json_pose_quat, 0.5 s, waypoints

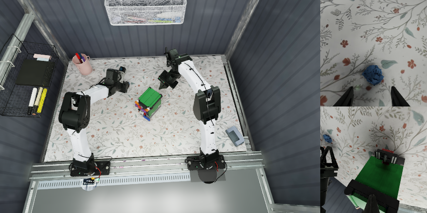R 398 -84 142, -3 51 -86, -58 -71 -41, 0. L 500 142 43, 62 -26 -74, -38 -92 0, 51. Camera -146 -48 965, 46 -3 -89, -5 -100 0
{"right": {"position": [0.398, -0.084, 0.142], "rotation": [0.251, -0.920, 0.288, 0.093], "gripper": 0.000}, "left": {"position": [0.500, 0.142, 0.043], "rotation": [0.072, 0.914, -0.182, 0.355], "gripper": 0.051}}

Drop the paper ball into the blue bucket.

{"right": {"position": [0.388, -0.084, 0.098], "rotation": [0.259, -0.916, 0.290, 0.102]}, "left": {"position": [0.508, 0.137, 0.047], "rotation": [0.074, 0.909, -0.189, 0.363], "gripper": 0.052}}
